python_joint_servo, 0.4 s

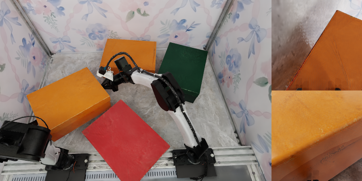R joints 38 139 106 -13 -55 -28, 376 155 94, -17 90 -41, 98 10 -20, 2. L joints 83 77 30 -47 64 -14, 173 446 96, 89 -15 -43, 46 26 85, 36. Camera -130 -29 858, 53 -1 -85, -4 -100 -1
right.servo_j([0.656, 2.425, 1.856, -0.229, -0.956, -0.482])
right.gripper.move(0.002)
left.servo_j([1.447, 1.352, 0.519, -0.819, 1.124, -0.247])
left.gripper.move(0.036)

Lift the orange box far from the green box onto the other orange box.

right.servo_j([0.693, 2.330, 2.060, -0.483, -1.113, -0.496])
left.servo_j([1.365, 1.209, 0.742, -1.328, 1.247, -0.260])
left.gripper.move(0.035)
